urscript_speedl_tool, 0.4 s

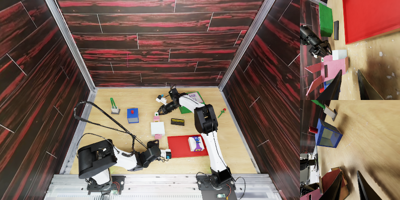R 52 843 562, -78 61 -13, 44 69 58, 36. L 37 843 333, 41 53 74, -4 83 -56, 38. Camera 883, -1 77 64, 100 1 0

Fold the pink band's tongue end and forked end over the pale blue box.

speedl(in_tool([0.001, 0.001, 0.001, -0.01, 0.00, -0.01]), a=5) # right
rq_move(160) # right
speedl(in_tool([0.001, -0.002, 0.000, 0.00, -0.01, -0.01]), a=5) # left
rq_move(149) # left
